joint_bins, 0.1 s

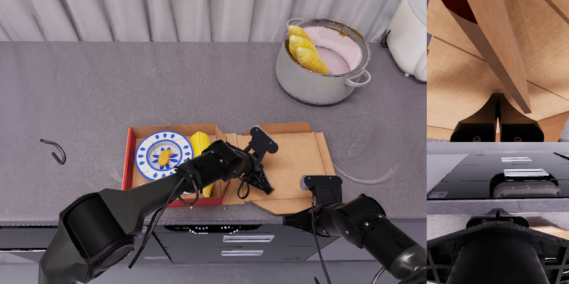R joints 23 64 -31 -5 49 26, 185 -238 29, 25 1 -97, 2 100 2, 0. L joints -51 123 -93 -3 34 3, 329 -124 18, 33 -42 -85, 79 61 0, 0. Camera -8 -2 711, 52 -2 -85, -3 -100 0

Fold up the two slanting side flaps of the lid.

127 130 123 128 130 127 0 128 128 128 128 128 128 0
